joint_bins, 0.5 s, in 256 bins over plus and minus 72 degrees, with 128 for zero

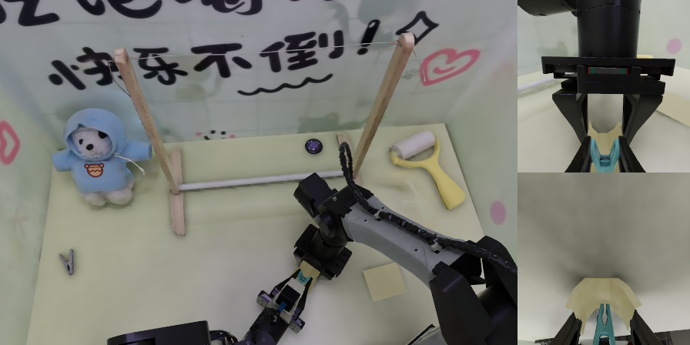R joints 31 97 57 -55 -19 70, 194 -130 31, -24 24 -94, -65 -76 -3, 46. L joints -82 126 37 81 -41 -5, 170 -108 56, 76 -65 -10, -65 -76 -1, 26. Camera 32 -18 852, 43 -2 -90, -7 -100 -1

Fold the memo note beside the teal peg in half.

128 128 128 128 128 128 112 128 128 128 128 127 128 66
